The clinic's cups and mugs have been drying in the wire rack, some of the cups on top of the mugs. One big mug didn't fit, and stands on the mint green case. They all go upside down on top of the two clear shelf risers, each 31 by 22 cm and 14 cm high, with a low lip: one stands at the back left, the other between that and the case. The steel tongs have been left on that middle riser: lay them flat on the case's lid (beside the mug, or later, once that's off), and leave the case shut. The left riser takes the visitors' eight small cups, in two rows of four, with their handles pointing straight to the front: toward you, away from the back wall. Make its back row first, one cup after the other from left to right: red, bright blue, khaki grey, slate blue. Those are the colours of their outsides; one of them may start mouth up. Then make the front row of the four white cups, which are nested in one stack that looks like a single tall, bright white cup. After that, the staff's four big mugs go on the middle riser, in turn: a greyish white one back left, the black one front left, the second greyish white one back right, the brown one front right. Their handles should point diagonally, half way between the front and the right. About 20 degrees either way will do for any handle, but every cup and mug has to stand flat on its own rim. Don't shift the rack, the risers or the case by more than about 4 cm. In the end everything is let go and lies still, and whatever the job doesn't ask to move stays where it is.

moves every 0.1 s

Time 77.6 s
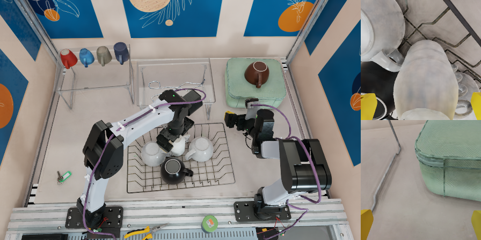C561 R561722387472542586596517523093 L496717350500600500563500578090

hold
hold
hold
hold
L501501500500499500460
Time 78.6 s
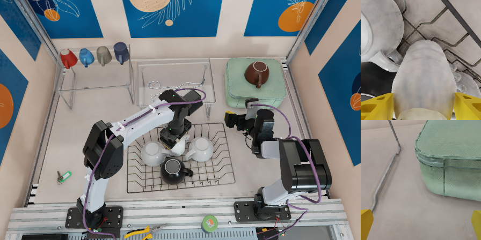C561 R561722387472542586596517523093 L496717351500600500564500577055

L500498499
L500495498
L499488498
L499481497498499501490
L497479496497500502490
L495481495496500504490
L488481497496501505490
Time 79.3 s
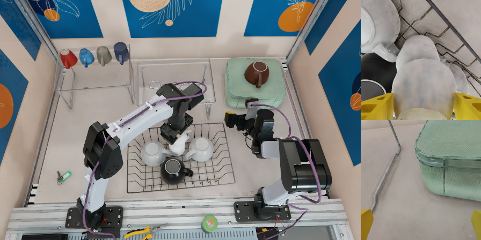C561 R561722387472542586596517523093 L498708352503600502563497577055

L483479500496503505490
L467475507498507503490
L453472511500511501490
L438477519502514500490
L430476523505516497490
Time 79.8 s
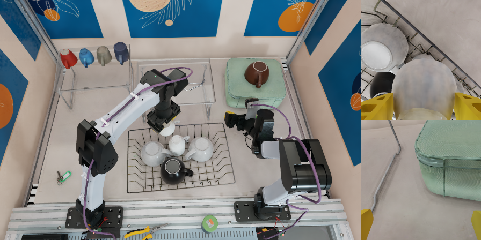C561 R561722387472542586596517523093 L483701360502600503567497574055

L422483519505517498490
L421492517505517499490
L423504513505518500490
L425511511506518500490
L427519507507518501490
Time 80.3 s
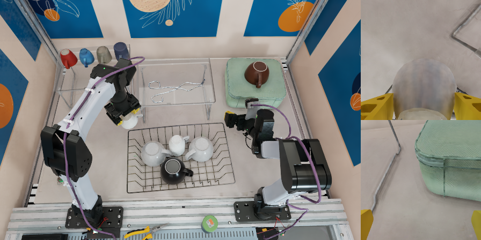C561 R561722387472542586596517523093 L447702365501600503574497567055

L428524506509518501490
L435534504509516501490
L441542504510514501490
L458554502506510500490
L472561501503507500490
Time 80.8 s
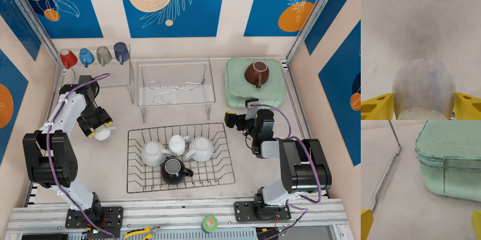C561 R561722387472542586596517523093 L420720361500600502579499561055

L490552503502505500490
L500544503501504499490
L504535503501504499490
L504529500500503499490
L502517497500502500490
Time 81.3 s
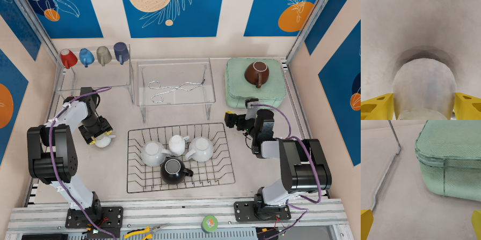C561 R561722387472542586596517523093 L418733360500600501580499560055

L500508495499501501490
L500505495
L501504495
L502504495
L502504495
L502504495
L502504495
L502503496
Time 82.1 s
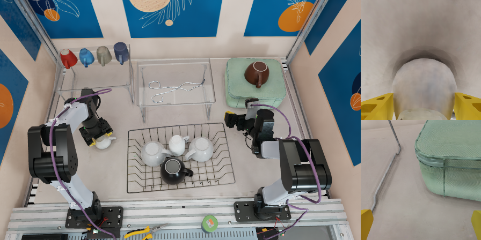C561 R561722387472542586596517523093 L418734359500600500580500560055

L501502499
hold
hold
hold
L500500501501501500539
L500500501500501500539
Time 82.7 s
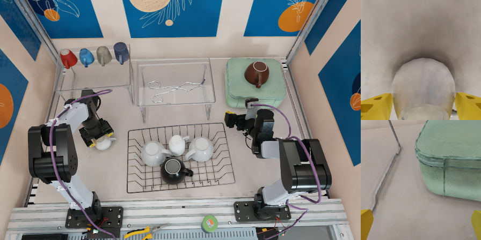C561 R561722387472542586596517523093 L418735359500600500581500559075

L500499500500500500533
hold
hold
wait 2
L493497501504492512500
L485494503509484524500
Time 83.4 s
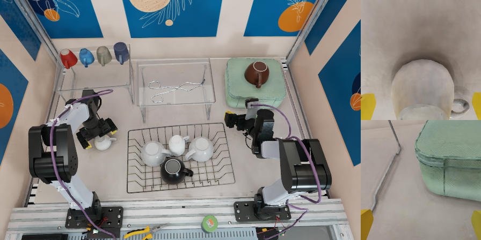C561 R561722387472542586596517523093 L418735359496600501580503560092

L483493506517476533500
L480490510524471537500
L482489512532470536500
L483488513537470534500
L488490512539474527500
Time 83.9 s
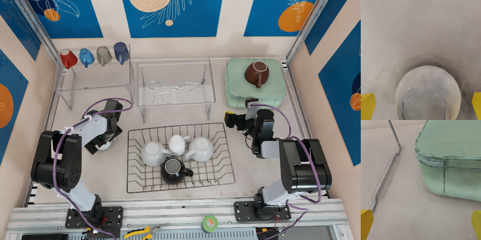C561 R561722387472542586596517523093 L418735358455588517560515579092

L491491512539477522500
L494496507529484514500
L498500502519490509500
L497500502512493505500
L495499502508495504500
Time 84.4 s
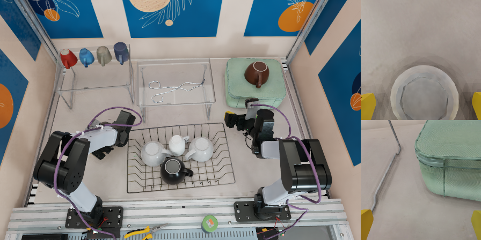C561 R561722387472542586596517523093 L419737358442576530549503587092

L494498503506495504500
L493498502505496504500
L494498501504497504500
L494499501503497503500
L495499500502498503500
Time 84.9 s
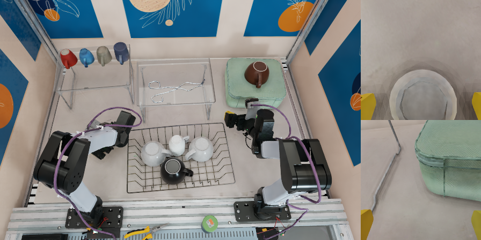C561 R561722387472542586596517523093 L418736358440573532547500588092

L496500500
L497501499
L499502499
hold
L500502499
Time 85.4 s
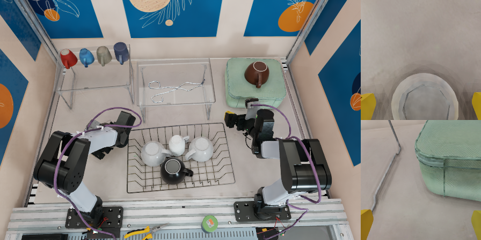C561 R561722387472542586596517523093 L417736358438572532546499589092

L500502499
hold
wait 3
L500500500500500500460
L500500500500500500460
L500500500500500500460
